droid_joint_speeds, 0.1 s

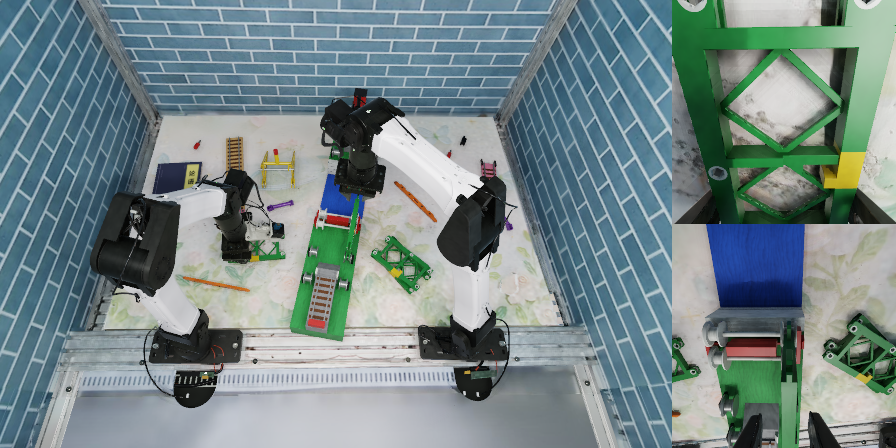R joints 40 114 116 -88 1 51, 297 -57 192, 4 2 -100, -19 -98 -3, 30. L joints -15 97 50 -42 2 70, 256 230 16, 1 -3 -100, -100 -8 -1, 78. Camera -171 13 890, 49 -3 -87, -1 -100 2

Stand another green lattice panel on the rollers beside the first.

[0.00, 0.01, -0.03, 0.00, 0.00, 0.00, 0.67, 0.00, 0.00, 0.00, 0.00, 0.00, 0.00, 0.60]
